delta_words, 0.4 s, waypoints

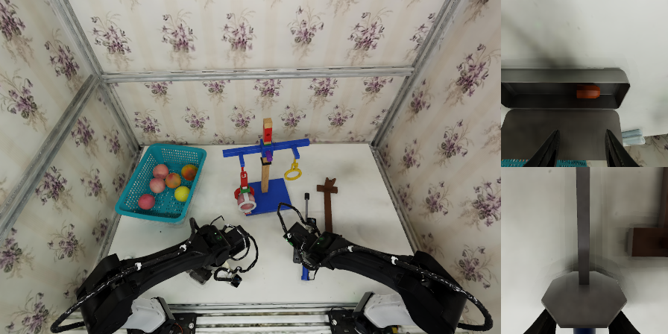R 180 891 320, 3 94 33, 99 1 -14, 45. L -160 839 279, -32 92 22, -52 2 -85, 44. Camera 923, -1 78 63, 100 1 0

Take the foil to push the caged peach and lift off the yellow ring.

R right 2 down 3 tipaway 0 open 1 L left 9 up 5 near 2 tipaway 1 tipleft 2
